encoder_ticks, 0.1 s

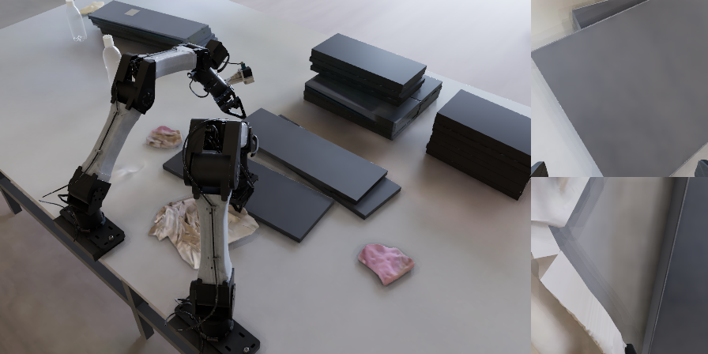R joints 35 108 72 -54 1 -64, 279 -39 47, 1 0 -100, 99 15 0, 9. L joints 9 142 127 -54 31 32, 566 227 89, 39 -46 -80, -54 -82 22, 95. Camera -326 -648 937, 56 48 -67, 65 -76 0
2445,3279,2873,1431,2055,1317,9,2147,3660,3490,1438,2405,2407,95

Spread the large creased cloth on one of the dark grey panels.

2417,3300,3031,1295,2055,1289,0,2147,3660,3490,1438,2405,2407,95
